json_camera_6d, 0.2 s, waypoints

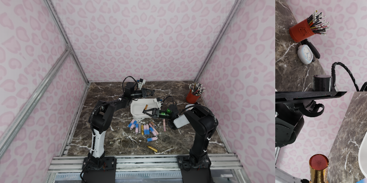R 60 149 826, -99 -12 9, 4 32 94, 19. L 110 9 863, 98 -9 19, 17 -21 -96, 19. Camera 883, 1 -63 -77
{"right": {"position": [0.060, 0.149, 0.826], "rotation": [0.139, -0.938, 0.316, 0.045, 0.325, 0.945], "gripper": 0.019}, "left": {"position": [0.110, 0.009, 0.863], "rotation": [-0.128, -0.974, 0.185, 0.169, -0.205, -0.964], "gripper": 0.019}}

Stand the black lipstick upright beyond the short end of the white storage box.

{"right": {"position": [0.059, 0.156, 0.821], "rotation": [0.141, -0.944, 0.300, 0.036, 0.307, 0.951], "gripper": 0.000}, "left": {"position": [0.114, 0.003, 0.870], "rotation": [-0.132, -0.971, 0.198, 0.172, -0.220, -0.960], "gripper": 0.000}}
